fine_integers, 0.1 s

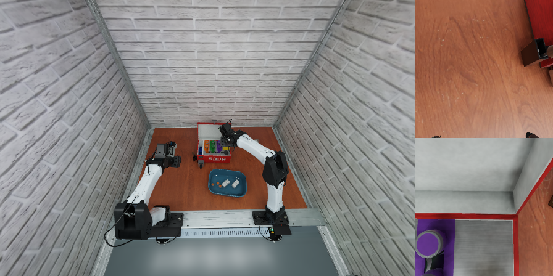R 448 -82 150, 54 -2 -84, -4 -100 -1, 33. L 314 262 150, 56 -18 -81, -19 -98 8, 56. Camera -124 69 906, 63 -1 -77, -2 -100 0
44804,-8232,15047,30101,-612,8774,3342,31443,26171,15024,28590,-2459,9007,5596

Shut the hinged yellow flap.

39462,-7946,14710,30253,-602,8144,2944,31448,26161,15040,28567,-2475,9020,5632
